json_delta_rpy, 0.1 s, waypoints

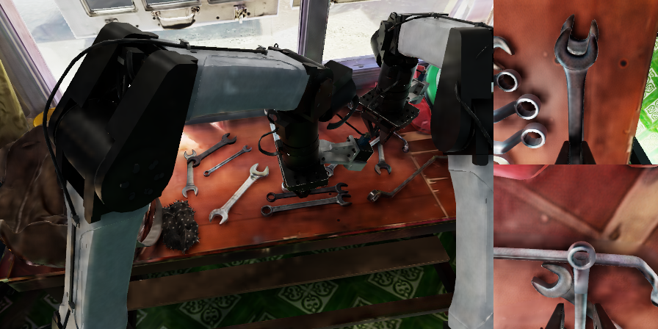R 476 -211 19, 6 -5 -100, -75 -67 -1, 25. L 300 -42 48, 3 -10 -99, -97 -22 0, 9. Camera -80 0 553, 65 9 -75, 9 -100 -5

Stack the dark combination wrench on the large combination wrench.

{"right": {"position": {"x": -0.1, "y": 0.2, "z": 0.0}, "rotation": {"roll": 0.0, "pitch": 0.1, "yaw": 0.3}}, "left": {"position": {"x": -1.8, "y": -0.3, "z": -12.2}, "rotation": {"roll": 0.9, "pitch": 1.1, "yaw": -0.1}, "grip": 0.00}}
